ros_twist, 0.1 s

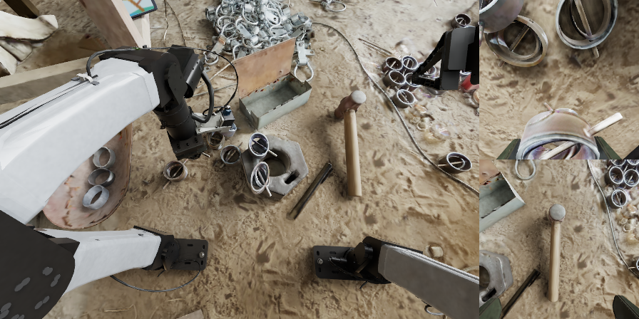R 280 -272 307, 49 1 -87, 2 -100 1, 92. L 255 178 102, 3 4 -100, -91 -41 -5, 60. Camera 38 26 542, 38 6 -92, 5 -100 -4

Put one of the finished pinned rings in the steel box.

right_twist: {linear: {x: 0.000, y: 0.000, z: 0.000}, angular: {x: 0.00, y: 0.00, z: 0.00}}
right_gripper: {position: 0.092}
left_twist: {linear: {x: 0.000, y: 0.000, z: 0.000}, angular: {x: 0.00, y: -0.02, z: 0.00}}
left_gripper: {position: 0.019}
